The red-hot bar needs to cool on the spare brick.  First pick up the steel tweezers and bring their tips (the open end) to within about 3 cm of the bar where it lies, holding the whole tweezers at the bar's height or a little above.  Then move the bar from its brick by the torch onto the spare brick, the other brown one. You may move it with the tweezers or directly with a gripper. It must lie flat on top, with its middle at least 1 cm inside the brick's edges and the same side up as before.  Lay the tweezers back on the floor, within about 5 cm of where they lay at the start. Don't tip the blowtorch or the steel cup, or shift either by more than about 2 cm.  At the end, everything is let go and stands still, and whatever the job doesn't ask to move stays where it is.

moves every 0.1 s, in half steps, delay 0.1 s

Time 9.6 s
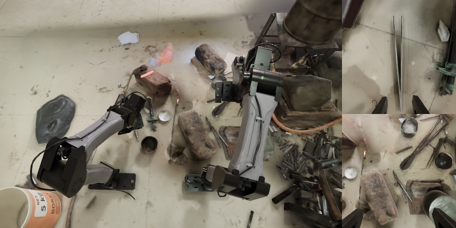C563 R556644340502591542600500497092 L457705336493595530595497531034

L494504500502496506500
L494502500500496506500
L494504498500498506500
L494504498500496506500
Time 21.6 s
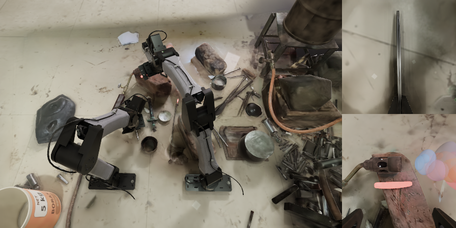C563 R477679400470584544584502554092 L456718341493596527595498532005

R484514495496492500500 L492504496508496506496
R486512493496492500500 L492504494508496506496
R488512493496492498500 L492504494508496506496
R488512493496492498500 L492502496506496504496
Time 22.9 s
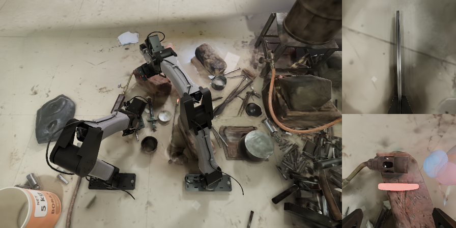C563 R475681400468585541582503557092 L455719341490595531594499534005

R477520527 L500500500500502500530
R474532529 L502474496500502500520
R479546521 L504446494
R491542511 L505420490
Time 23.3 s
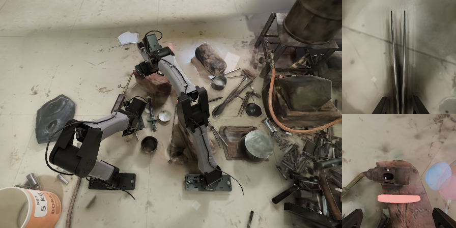C563 R471683404467584542581503558092 L455718340490594532594498534034

R497530512 L509406487
R499518514 L509410487
R499512514 L503438484494498502500
R497514514 L499452480490498505500
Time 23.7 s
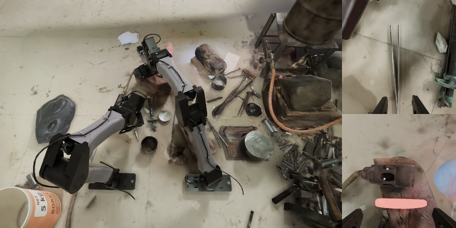C563 R470688404468586540581503558092 L457705340492593535595496532034

R497514516 L499456482490498505500
R497514516 L503450488
R497512516 L504450494
R497510516 L504458494
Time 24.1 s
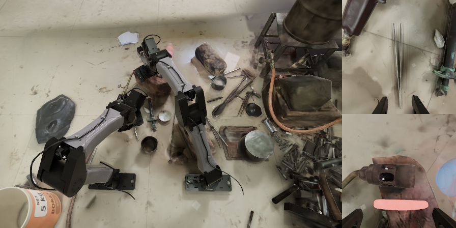C563 R470689404468586539581503558092 L456700338491594532594498533034

R497510516 L504464494
R497510516 L504466496
R497512516 L504466498
R497512514 L504464498
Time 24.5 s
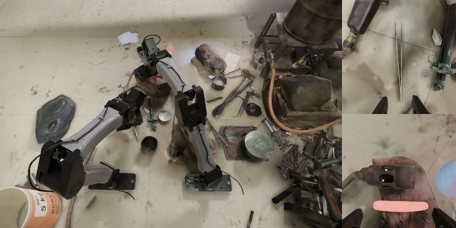C563 R470689404468586540581503558092 L456696337490595531594499533034

R497512514 L506466500
R497510514 L506472500
R497508514 L504478502
R499510512 L504480502
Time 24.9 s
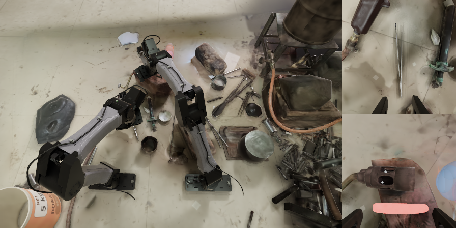C563 R470689405468586541581503558092 L456694336490595531594499533034

R500512506 L504480504
R502510502 L506480506
R504508500 L506484506
R504502500 L502492502
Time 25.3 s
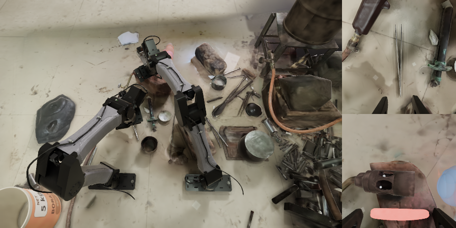C563 R469691406467585542581503558092 L457692336490595531594499533034

hold
hold
hold
hold
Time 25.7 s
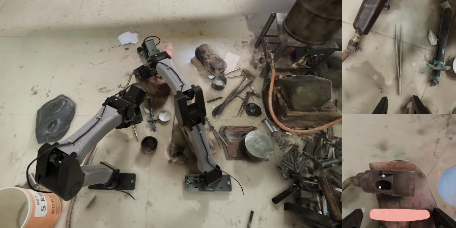C563 R469691406467585541582503558092 L457692336490595531594499533034

hold
R502498500500500498460
R502498500500498498460
R502498500500498500460
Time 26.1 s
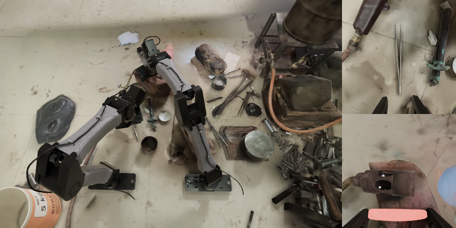C563 R469691406467585541582503558075 L457691336490595531594499533034

R502498500500498500460
R502498500500500500460
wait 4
R509478487
R521460477
R543436450500498498490
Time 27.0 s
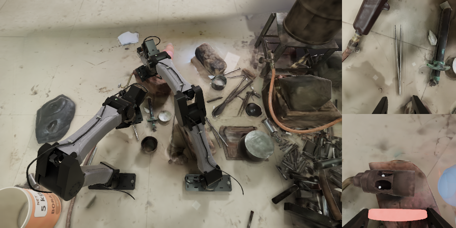C563 R469691406467585541582503558075 L457691336490595531594499533034

R564414422
R574412416
R574414422510500499490
R566428428512498501490
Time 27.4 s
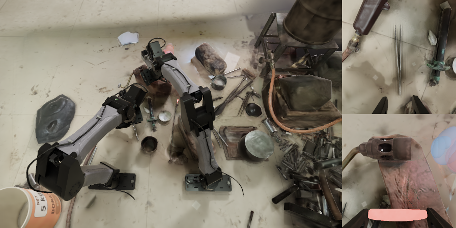C563 R478687394470588538582504557075 L457691336490595531594499533034

R542446458512496503490
R538456466514496503490
R542462462516496505490
R553466443514496505490
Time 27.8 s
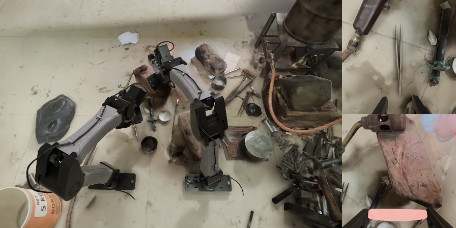C563 R486685384472589537582503557075 L457691336490595531594499533034

R538452464516496507490
R534446470521496509490
R534456464519494509490
R545470441514494507490
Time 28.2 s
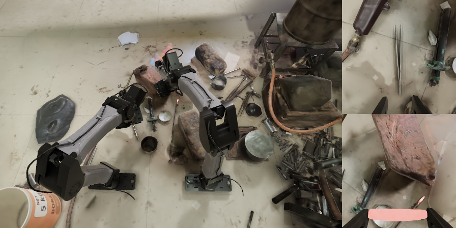C563 R495685376473589538583501556075 L457691336490595531594499533034

R532466460514494507490
R530464462516494507490
R534468458516494507490
R545476441512494507490
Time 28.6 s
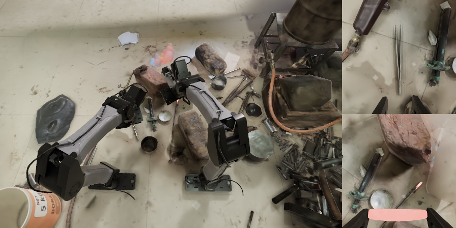C563 R502685367473588539583501556075 L457691336490595531594499533034

R532470458512494507490
R530470460514492507490
R533480452512492507490
R545490436510492505490
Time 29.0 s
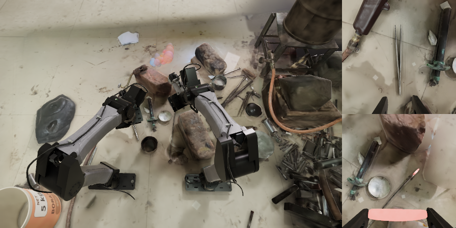C563 R509685359473588540583500556075 L457691336490595531594499533034

R530482454510492505490
R528486454510492505490
R531500446508490506490
R544514430506492504490
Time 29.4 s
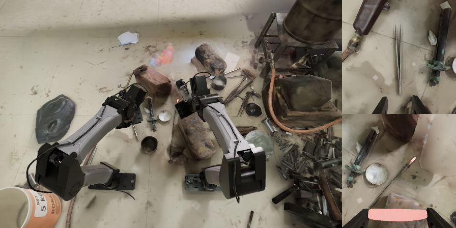C563 R517686352473587542583499555075 L457691336490595531594499533034

R527502448506492504490
R518506455506490506490
R516518457504490506490
R519528453504490504490
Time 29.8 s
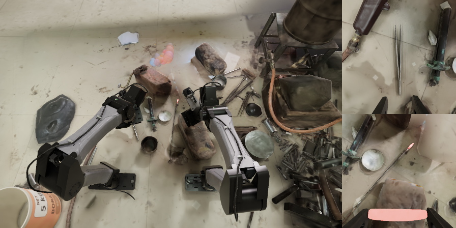C563 R523689344473586543584499555075 L457691336490595531594499533034

R514522463506490504490
R505512478510490505490
R501508486510490505490
R498504492512492505490
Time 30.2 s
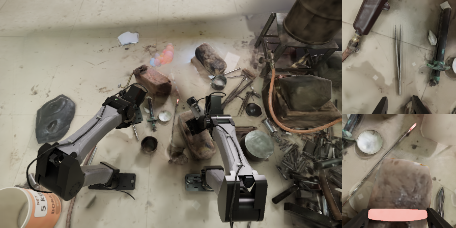C563 R527696337473588540583501555075 L457691336490595531594499533034

R496498498512492505490
R496496500514492505490
R494492502512492505490
R494494502512494505490
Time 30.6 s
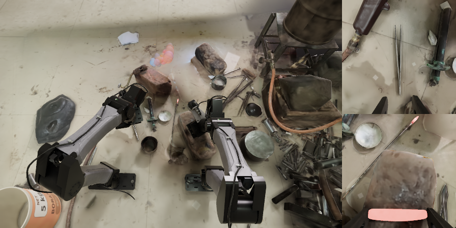C563 R528699335473588539583501556075 L457691336490595531594499533034

R494496502512494505490
R494496500512494505490
R494496500510494505490
R494496500508494504490
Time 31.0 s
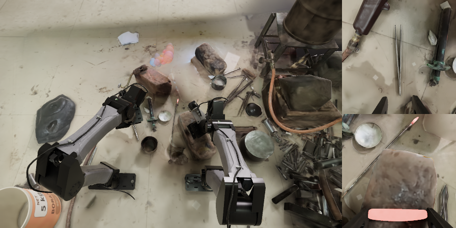C563 R529700335472587541583500556075 L457691336490595531594499533034

R494496500506496504490
R494496498506496504490
R494496498506496504490
R494496498504496504490
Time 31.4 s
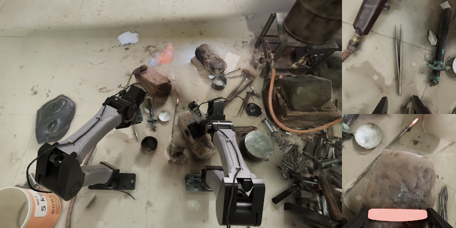C563 R529700336472586542582499557075 L457691336490595531594499533034

R494496498504496504490
R494496498
R496496500
R498496500
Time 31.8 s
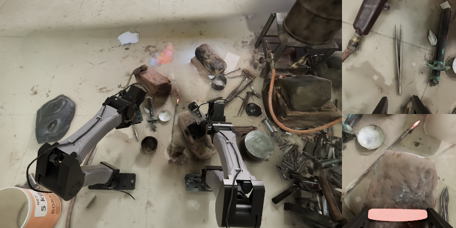C563 R528700335470585543581499558075 L457691336490595531594499533034

hold
hold
hold
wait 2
R502498502500500500518
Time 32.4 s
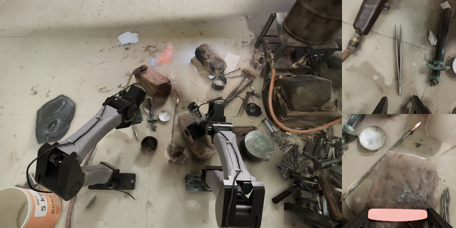C563 R528699335469585543581500558075 L457691336490595531594499533034

R502498502500502500518
R500498502500500500516
hold
hold
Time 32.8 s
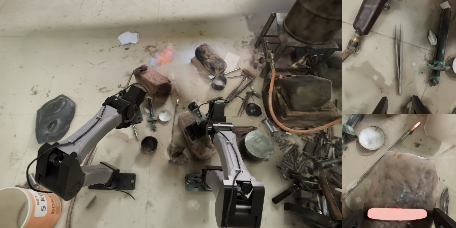C563 R528699335469585544581500558092 L457691336490595531594499533034

hold
R502478496
R506456492
R511418483
R515394475
R514386463492500500500
R511394449486498501500
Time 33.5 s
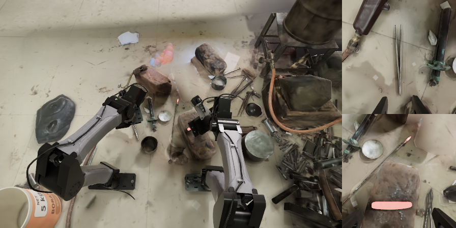C563 R530684337470582549582495557092 L457691336490595531594499533034

R503440450482498501500
R498482454482496503500
R494514460480496503500
R496514472484498503500
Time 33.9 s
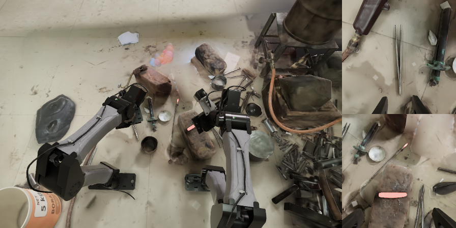C563 R532672334470582548582496557092 L457691336490595531594499533034

R497510480490498503500
R497506486492500502500
R497504490494500500500
R498502494
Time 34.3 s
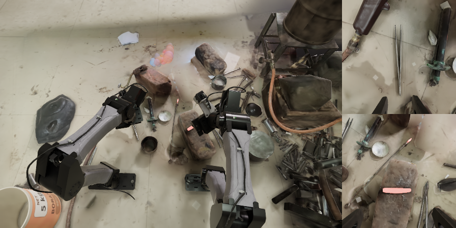C563 R532674331470584545581499558092 L457691336490595531594499533034

hold
hold
hold
hold
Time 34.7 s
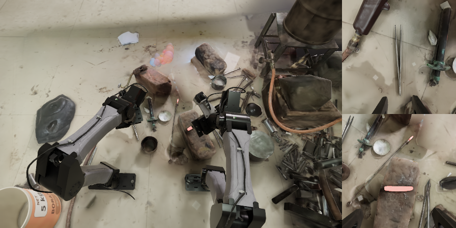C563 R531674330469585543581500558092 L457691336490595531594499533034

hold
hold
hold
hold
hold
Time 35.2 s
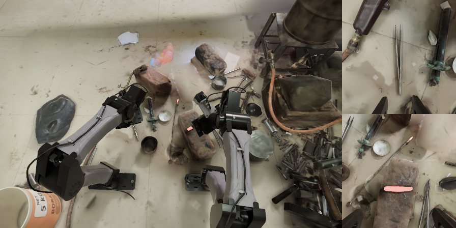C563 R531674330469585544581500558092 L457691336490595531594499533034

hold
hold
hold
hold
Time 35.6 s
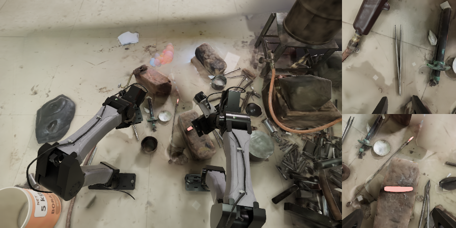C563 R531674330469585544581500558092 L457691336490595531594499533034

hold
hold
hold
hold
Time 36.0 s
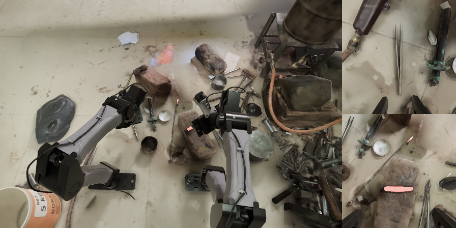C563 R531674330469585543581500558092 L457691336490595531594499533034

done
